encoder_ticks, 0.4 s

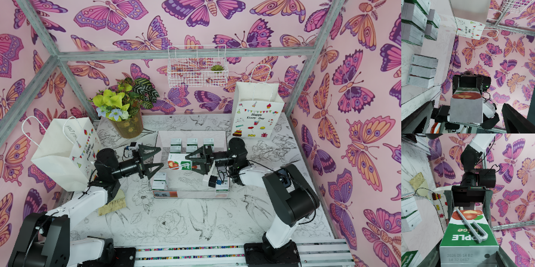R joints 24 98 43 58 -71 -77, 274 -4 238, -10 99 2, 16 -1 99, 49. L joints -10 73 30 35 57 -91, 301 110 235, 39 -91 -9, 17 -2 99, 85. Camera -133 -40 919, 62 -1 -78, -3 -100 -1
2326,3158,2539,2707,1238,1168,49,1938,2882,2389,2447,2692,1010,85

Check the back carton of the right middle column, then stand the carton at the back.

2326,3158,2539,2705,1238,1168,38,1784,2895,2391,2480,2549,977,71
